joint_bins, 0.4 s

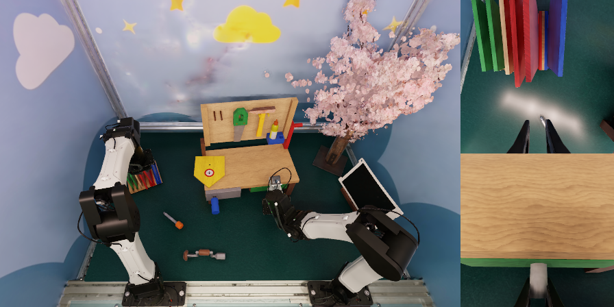R joints 44 91 34 20 30 21, 332 -105 81, 83 10 -54, 12 -99 1, 16. L joints 11 107 100 -71 -2 -12, 384 389 175, 19 7 -98, 40 -92 1, 18. Camera -124 68 897, 63 -1 -77, -1 -100 1

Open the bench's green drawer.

142 110 112 121 139 138 22 122 97 97 142 122 124 49
